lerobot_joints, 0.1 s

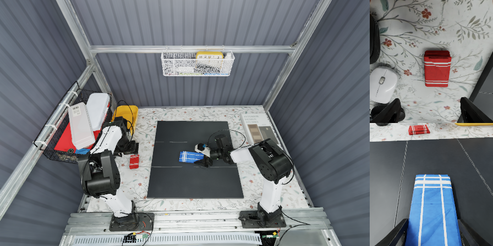R joints 26 112 47 20 -46 -37, 315 -14 37, 12 86 -49, 99 -13 1, 62. L joints 10 99 75 -65 -4 3, 307 363 94, 0 4 -100, 12 -99 -4, 78. Camera -113 67 887, 63 -2 -78, -2 -100 1
{"right_j1.pos": 25.7, "right_j2.pos": 111.7, "right_j3.pos": 46.7, "right_j4.pos": 19.6, "right_j5.pos": -45.8, "right_j6.pos": -37.4, "right_grip.pos": 69, "left_j1.pos": 9.6, "left_j2.pos": 99.1, "left_j3.pos": 75.2, "left_j4.pos": -65.4, "left_j5.pos": -3.7, "left_j6.pos": 3.5, "left_grip.pos": 87}

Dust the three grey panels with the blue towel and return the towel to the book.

{"right_j1.pos": 19.5, "right_j2.pos": 107.6, "right_j3.pos": 43.2, "right_j4.pos": 12.2, "right_j5.pos": -49.7, "right_j6.pos": -45.3, "right_grip.pos": 61, "left_j1.pos": 9.6, "left_j2.pos": 99.1, "left_j3.pos": 75.2, "left_j4.pos": -65.4, "left_j5.pos": -3.7, "left_j6.pos": 3.5, "left_grip.pos": 88}
